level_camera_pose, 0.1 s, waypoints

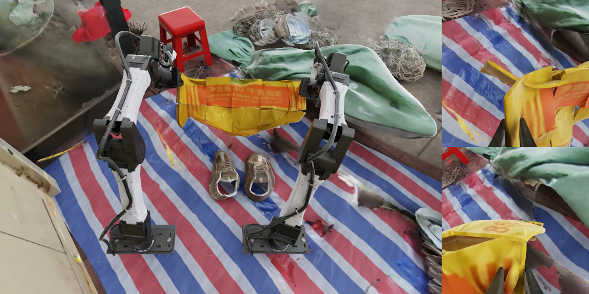R 333 647 703, -10 72 68, 98 19 -5, 18. L -151 617 705, 42 73 54, 91 -35 -24, 12. Camera 1020, 1 83 55, 100 -1 0
R583662426490572568598519495018 L462654426542573554591465476012

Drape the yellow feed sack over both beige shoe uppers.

R584661426489572569598518496000 L462655426542573554591465477000
